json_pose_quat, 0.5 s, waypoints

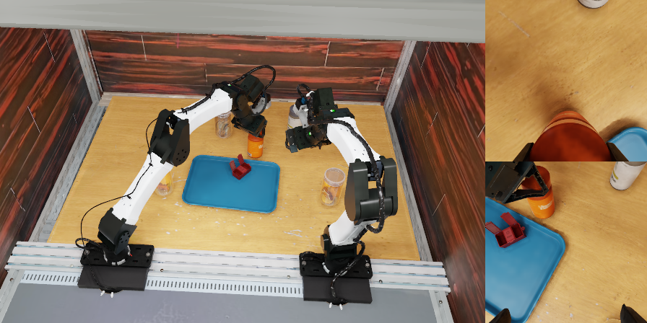R 314 -205 201, 49 31 -82, 42 -90 -9, 83. L 461 -70 98, 30 -33 -89, -59 -80 10, 52. Camera -606 -72 1093, 68 3 -73, 5 -100 1
{"right": {"position": [0.314, -0.205, 0.201], "rotation": [0.106, -0.933, -0.191, -0.285], "gripper": 0.083}, "left": {"position": [0.461, -0.070, 0.098], "rotation": [0.118, 0.928, -0.294, 0.197], "gripper": 0.052}}

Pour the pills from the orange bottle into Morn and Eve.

{"right": {"position": [0.343, -0.143, 0.210], "rotation": [0.248, -0.826, -0.236, -0.447], "gripper": 0.082}, "left": {"position": [0.467, -0.028, 0.162], "rotation": [0.299, 0.920, -0.158, 0.200], "gripper": 0.042}}
